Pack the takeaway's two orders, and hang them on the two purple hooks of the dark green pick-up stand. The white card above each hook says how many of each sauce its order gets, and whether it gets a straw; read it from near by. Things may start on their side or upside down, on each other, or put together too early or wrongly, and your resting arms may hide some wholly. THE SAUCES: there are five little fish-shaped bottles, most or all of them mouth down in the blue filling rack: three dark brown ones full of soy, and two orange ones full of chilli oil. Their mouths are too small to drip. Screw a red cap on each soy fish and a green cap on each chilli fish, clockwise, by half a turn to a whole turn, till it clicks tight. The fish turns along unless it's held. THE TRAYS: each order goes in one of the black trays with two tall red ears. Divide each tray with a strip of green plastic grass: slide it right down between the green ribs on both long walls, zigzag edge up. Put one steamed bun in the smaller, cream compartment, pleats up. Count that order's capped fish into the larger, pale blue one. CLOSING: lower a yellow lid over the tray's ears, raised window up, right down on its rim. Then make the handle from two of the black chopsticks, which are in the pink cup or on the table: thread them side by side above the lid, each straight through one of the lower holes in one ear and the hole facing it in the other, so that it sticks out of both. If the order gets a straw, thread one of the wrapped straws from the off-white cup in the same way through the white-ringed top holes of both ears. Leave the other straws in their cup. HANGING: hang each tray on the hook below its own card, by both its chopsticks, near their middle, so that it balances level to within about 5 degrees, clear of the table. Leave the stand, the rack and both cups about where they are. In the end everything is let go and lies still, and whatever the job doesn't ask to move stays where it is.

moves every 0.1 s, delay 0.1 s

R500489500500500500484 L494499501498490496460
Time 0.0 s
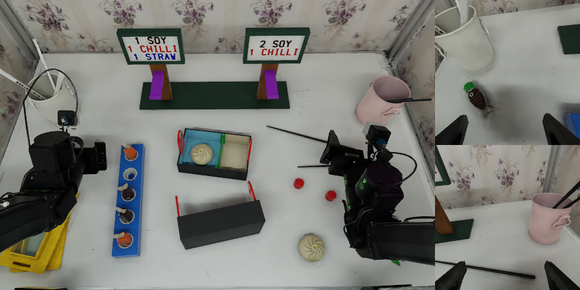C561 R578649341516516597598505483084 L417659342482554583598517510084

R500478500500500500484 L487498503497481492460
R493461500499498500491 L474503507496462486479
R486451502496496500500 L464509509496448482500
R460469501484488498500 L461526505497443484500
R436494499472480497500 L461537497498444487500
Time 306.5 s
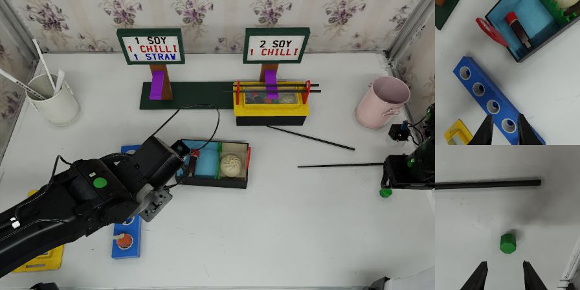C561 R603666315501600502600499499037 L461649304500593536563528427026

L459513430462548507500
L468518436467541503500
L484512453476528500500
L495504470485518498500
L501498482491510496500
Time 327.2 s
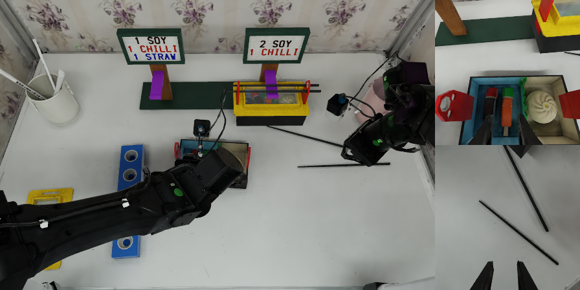C561 R578652335484597521568496574024 L491650328507563577600500491026

R535531537498458502500 L419494468480494510500
R526525523497465504500 L408506465476493512500
R511514505497475505500 L409512461475495512500
R502507496497484505500 L414512459475497510500
R495504488496490505500 L417516459477499507500
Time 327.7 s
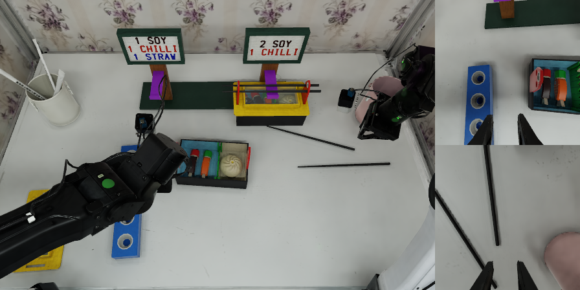C561 R592661349479597515537494593024 L457646320492578563600509502026

R495503489496494505500 L420519459478500504500
R496503490496497504500 L424525460482501500500
R496504491496498504500 L429527462484503496500
R497504492496499504500 L434529465487505493500
R498504494497499503500 L439528469490507491500
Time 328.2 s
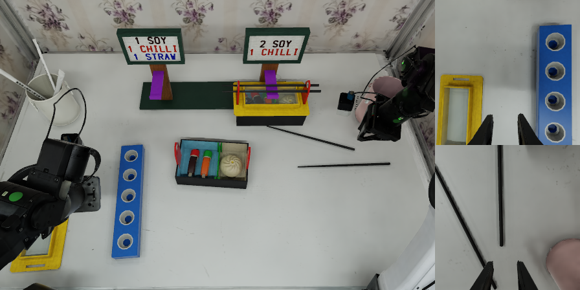C561 R590661347476596512532497595024 L421655307485588544599511513026

R499503497 L445528473492509489500
L450525478495511489500
L466517489499513491500
L480511497501515493500
L496505504503514495500
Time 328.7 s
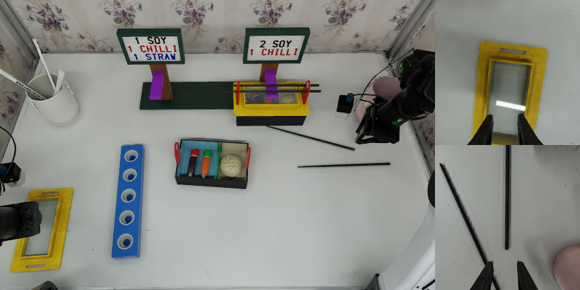C561 R590662347474596510532499595024 L397665296493594533599502515026

L502499506504510496500
L504496507504507497500
L505496505503504497500
L504496504503502497500
L503496504503501497500
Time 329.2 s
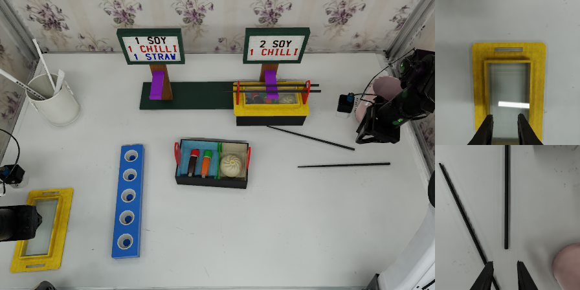C561 R590662347474596510532499595024 L397666296498594535600500506026

L502496504502500498500
L501497503
L501497502
L500497502
L500498501
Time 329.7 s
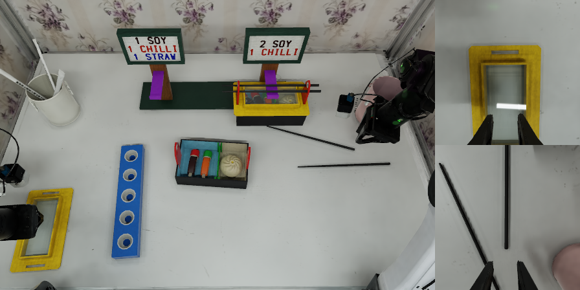C561 R590662347474596510532499595024 L398665297499593536600498506026

hold
hold
hold
L500502500500500500540
L499503501500500500540
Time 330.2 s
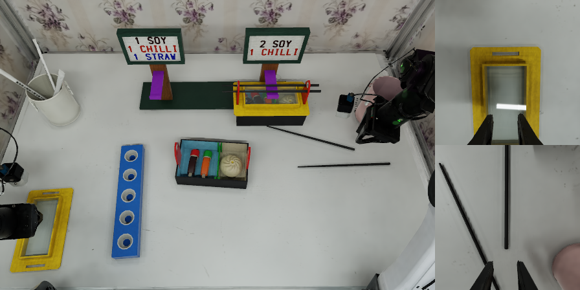C561 R590662347474596510532499595024 L398665297499593536600498506044

L499506502500500500538
L498509504500500500518
L498512505500500500509
L498514506
L499517506
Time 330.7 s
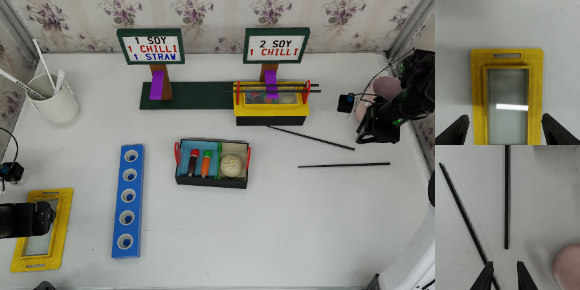C561 R590662347474596510532499595024 L397666299499593536600498507082

L500519504
L500519503
L500517503
L500514503
L500514502
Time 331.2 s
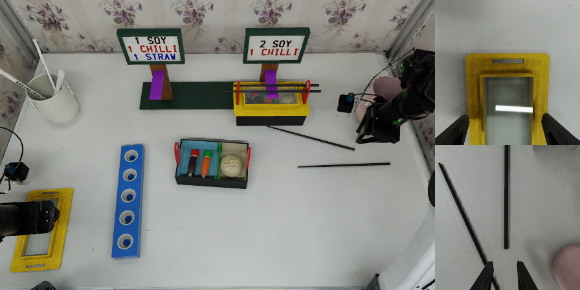C561 R590662347474596510532499595024 L397671301500593537600497507082

L500514501
L501515500
L501512499
L501509498
L501507498
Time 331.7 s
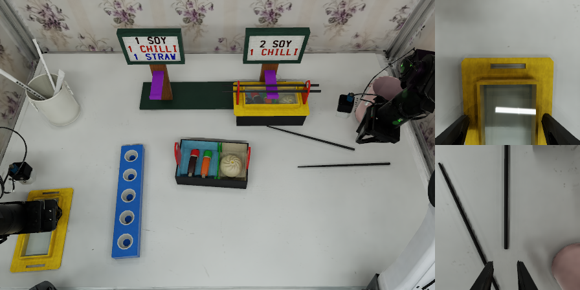C561 R590662347474596510532499595024 L396673302500593537600497507082

L501508497
L501508496
L501508495
L501506496
L500504497
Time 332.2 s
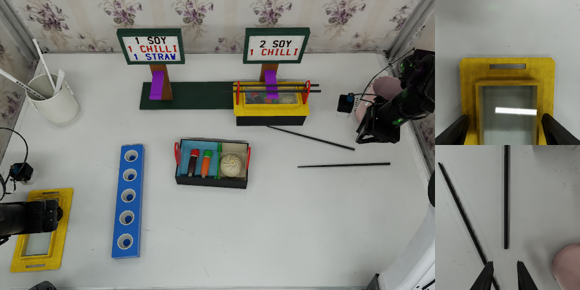C561 R590662347474596510532499595024 L397675301500593537600498507082

L500502499
hold
hold
hold
hold
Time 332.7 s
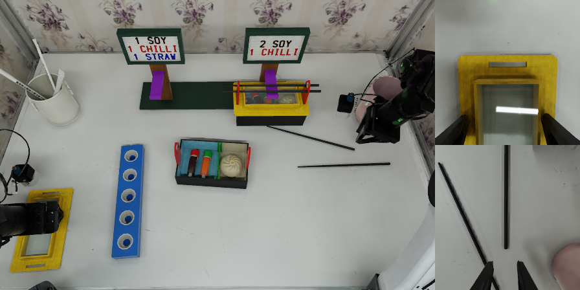C561 R590662347474596510532499595024 L397675301499593536600498507082

L500500500500500500495
L500500500500500500495
L500500500500500500490
L500500500500500500490
L500500500500500500490
L500500500500500500490
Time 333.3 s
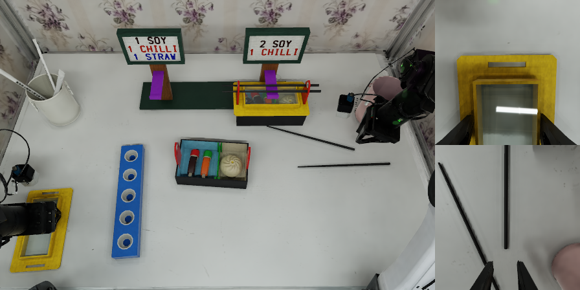C561 R590662347474596510532499595024 L397675301499593536600498507067

L500500500500500500490
L500500500500500500490
L500500500500500500495
L500500500500500500495
L500490500500500500495
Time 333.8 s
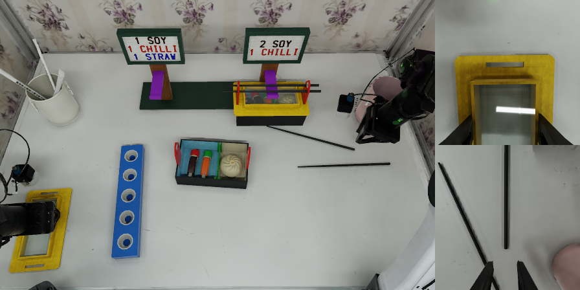C561 R590662347474596510532499595024 L397675301499593536600498507066

L500481499500500500505
L512464503500505500500
L522449509501511500500
L545443516501521500500
L562447516499527499500
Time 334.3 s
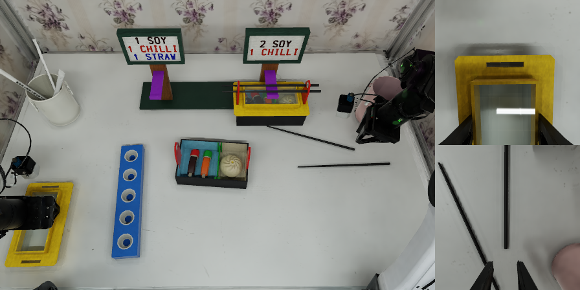C561 R590662347474596510532499595024 L402663305502592538600500495066

L574453514496531498500
L574455512495530499500
L571454513496530499500
L570456514496530500500
L569462515497531500500
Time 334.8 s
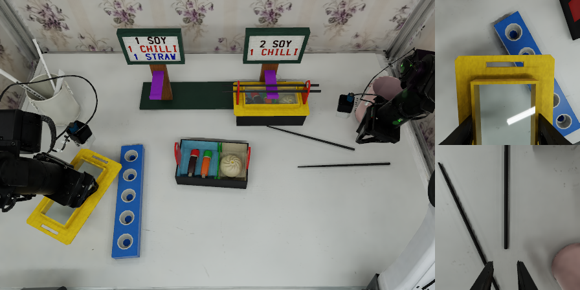C561 R590662347474596510532499595024 L434645313520593532586499448066

L571467516497532501500
L573478517498534501500
L576486519498536501500
L578496520499538500500
L580500521499540499500
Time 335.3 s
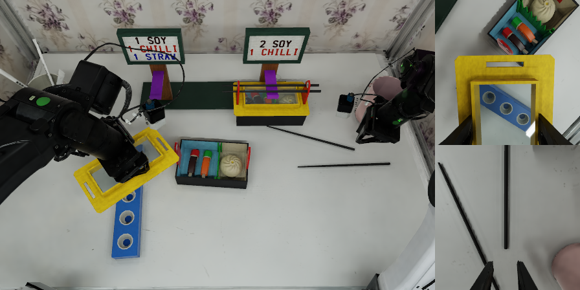C561 R590662347474596510532499595024 L465638322529594517554499416066

L582503522500541498500
L583503522501542497500
L575504519501540496500
L567506514500537496500
L541508505499526497500
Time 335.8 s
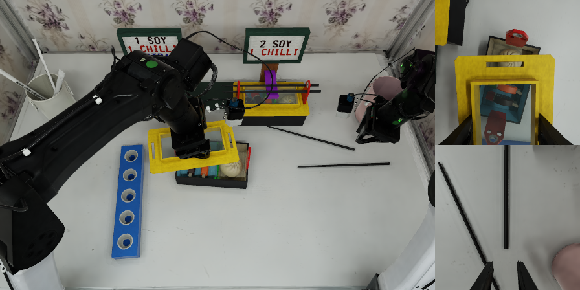C561 R590662347474596510532499595024 L498642333535594502506500400066

L519508497498516498500
L504503492497509499500
L501498493498505498500
L501497495498504498500
L501497496498503498500
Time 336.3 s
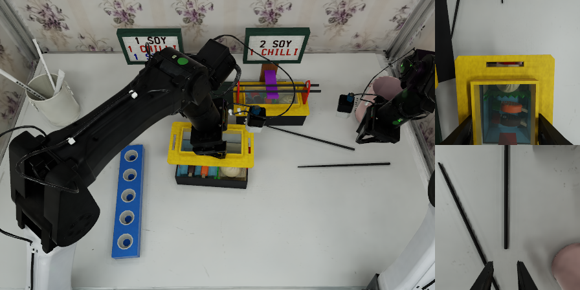C561 R590662347474596510532499595024 L503645333535594498494500400066

L501497496497502498500
L501497496497502498500
L501497497
L501497500
L500498501
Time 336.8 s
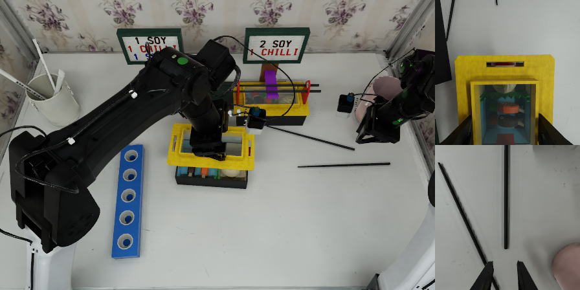C561 R590662347474596510532499595024 L504645331536593495491498400066

hold
L499501502
L499502502
L499501502
hold
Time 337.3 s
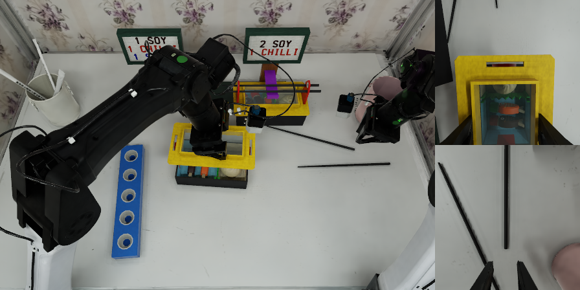C561 R590662347474596510532499595024 L504645332537593494491497400066

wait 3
L500500500
L500501500
L500503500
L500504500
L500506501501500500500
L500508501
L499511500
L499511500
L499509500
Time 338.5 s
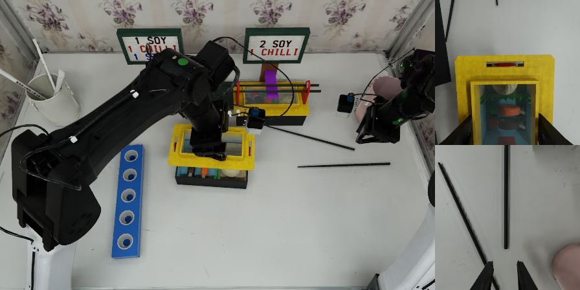C561 R590662347474596510532499595024 L504648332536593494491497400066

L500505501
L500502501
hold
hold
hold
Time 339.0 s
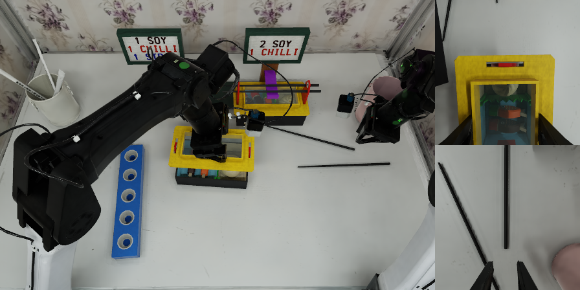C561 R590662347474596510532499595024 L504649332537593494491497400066

hold
L499498500
L499496500
L499496500
L499495500
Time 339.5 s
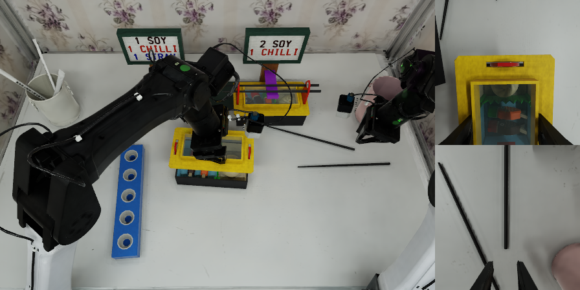C561 R590662347474596510532499595024 L504650332536593494491497400066

L499495500
L499495500
L499496500
L499498500
hold
hold
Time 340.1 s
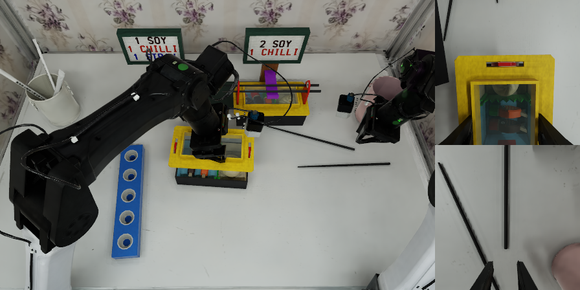C561 R590662347474596510532499595024 L503649332537593495491498400066

hold
L500506500
L500511500
L500519501
L501522502
L502520503
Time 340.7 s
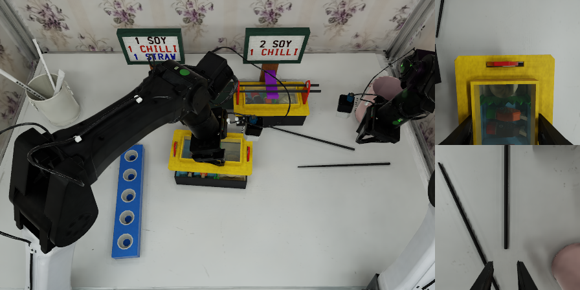C561 R590662347474596510532499595024 L503654331536593494491497400066

L503518503
L503516503
L503514503
L503512503
L503512503
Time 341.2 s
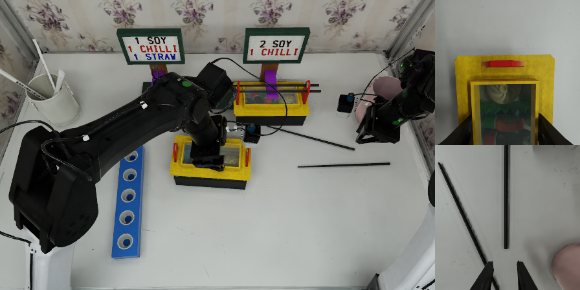C561 R590662347474596510532499595024 L503659331536593495491498400066

L503510502
L502511502
L502513501
L502513501
L502510501
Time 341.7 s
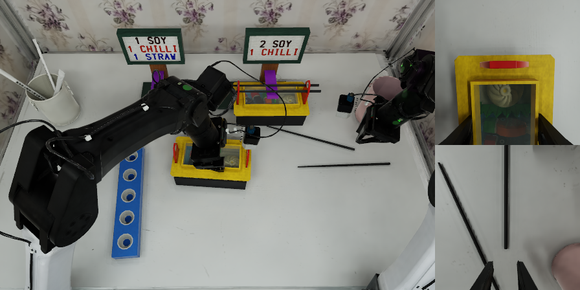C561 R590662347474596510532499595024 L503661332537593496491499400066

L502508501
L502508501
L502508501
L502508501
L502508501
L502508501
L501508500
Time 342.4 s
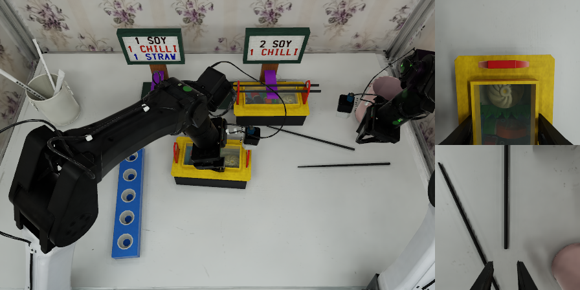C561 R590662347474596510532499595024 L503662332537593496491500400066

L501507499
L501504499
L500502499
hold
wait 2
L500501499499501500515
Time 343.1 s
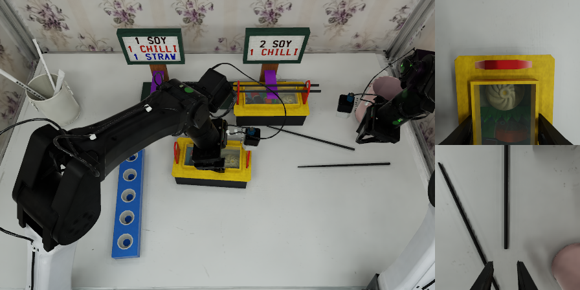C561 R590662347474596510532499595024 L503663332537593496491499400066

L500501499499501500515
L500500499499501500511
hold
hold
hold
L498489499
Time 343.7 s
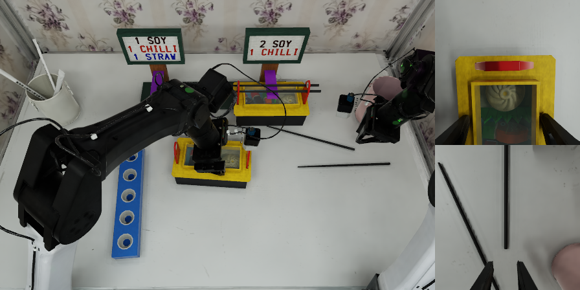C561 R590662347474596510532499595024 L504663332537593495491499400080

L496479500
L490459501498496498500
L484443502497492496500
L472435503487479492500
L464429501478467487500
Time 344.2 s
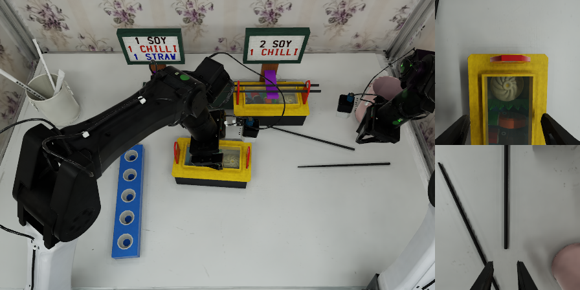C561 R590662347474596510532499595024 L501654334539592493496494400080

L458431499470458483500
L457435496464453480500
L459450493461451477500
L463463493459451476500
L466479493459454475500
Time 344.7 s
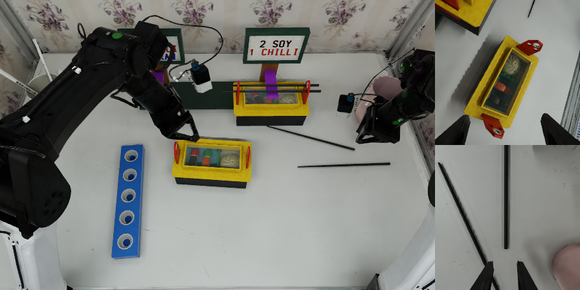C561 R590662347474596510532499595024 L481639339562577487545450426080

L470488497460456474500
L480490500470466477500
L488486502480475481500
L499479503492486487500
L503476501499493491500
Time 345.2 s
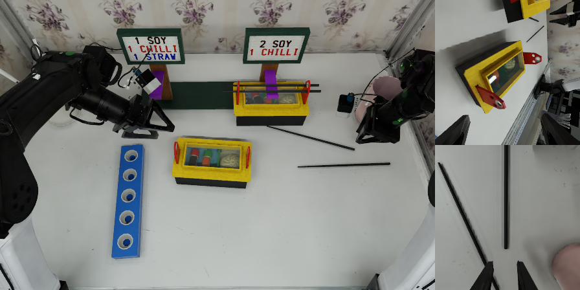C561 R590662347474596510532499595024 L470642340582557490554419478080

L504477499502496495500
L502479498503498496500
L501481497503498497500
L500483496503499498500
L500485497503499499500
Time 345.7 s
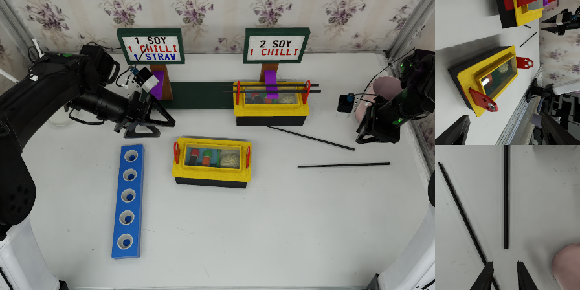C561 R590662347474596510532499595024 L471639340584553492551416480080

L500491499
L499498499
L499503500
L499503500
L499503501
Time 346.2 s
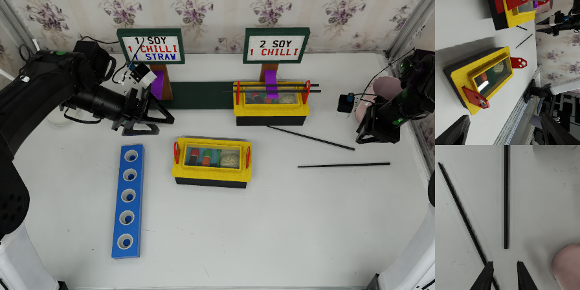C561 R590662347474596510532499595024 L471636340585553494550417478080

L499502500
L500502500
L500502500
L500502500
L500502500
L500502500
R500506499 L500502500
R500513499 L500502500
R499521499 L500502500
R498526499 L500502500
R498524501
R499521502
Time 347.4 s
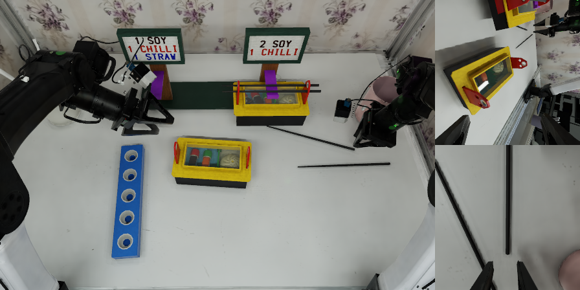C561 R590668346474596509532500595024 L471636340585553494551416478080

R499518503
R499516502
R498515501
R498514500
R498514500
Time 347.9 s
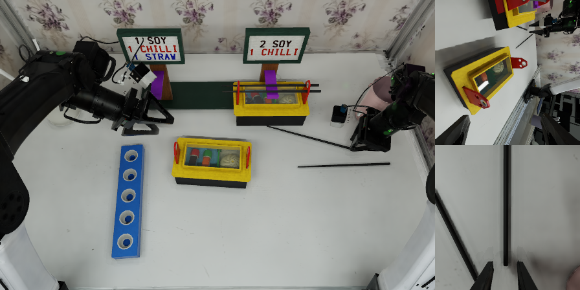C561 R590673347474596510532498595024 L471636340585553494551417478080

R497514500
R497512499
R497509499
R497506499
R497505499
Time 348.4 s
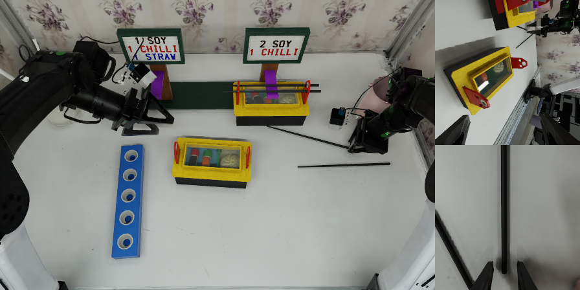C561 R590675347475596511532498595024 L471636340585553494551417478080

R497505498
R497505498
R497505498
R497504498
R498502499
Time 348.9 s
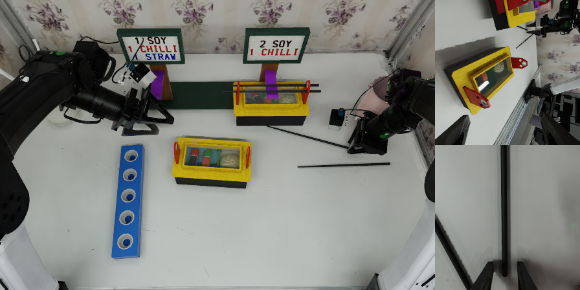C561 R589676347474596510533499595024 L471636340585553494551417478080

hold
hold
hold
hold
R500499500500500499476
R500499500500500499476
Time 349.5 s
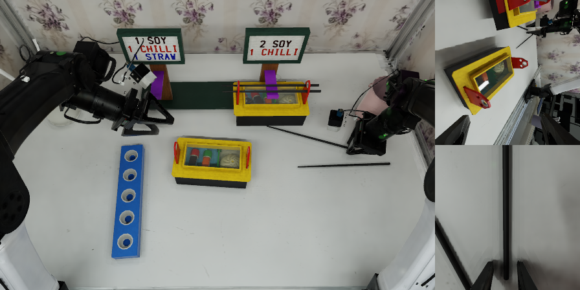C561 R589676347474596510532499595009 L471636340585553494551417478080

R500499500500500500491
R500499500500500500495
R501499500500500499495
R501499500500500500495
R501495500
R501491500
R500488496500496499495
R500485492500491499495
R501480489501486499495
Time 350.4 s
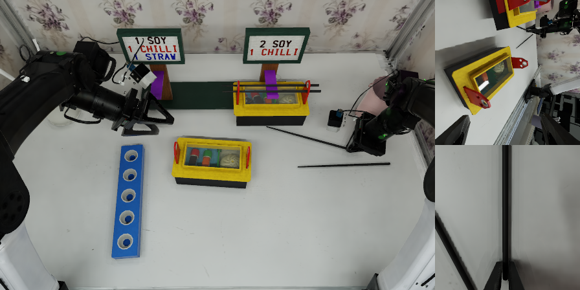C561 R589676345474596508531500595006 L471636340585553494551417478080

R501475485502482499495
R501459478503482499495
R500446472504483500495
R494440462503488500495
R489442454501492501495
